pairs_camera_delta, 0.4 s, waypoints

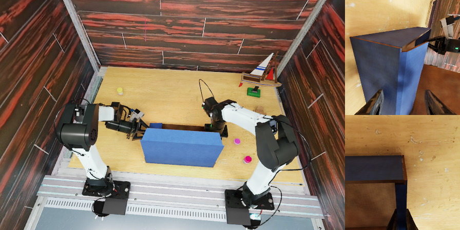R 198 119 914, 1 59 81, 100 5 -5, 9. L -120 89 907, 90 29 31, 43 -53 -73, 55. Camera 883, 1 -55 -84

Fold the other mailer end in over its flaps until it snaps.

R: position x=+1 y=+13 z=+8 rotation rx=-3.0 ry=-0.5 rz=-0.3 grip=-9 | L: position x=+12 y=-5 z=+4 rotation rx=+4.2 ry=-15.5 rz=+11.2 grip=-4
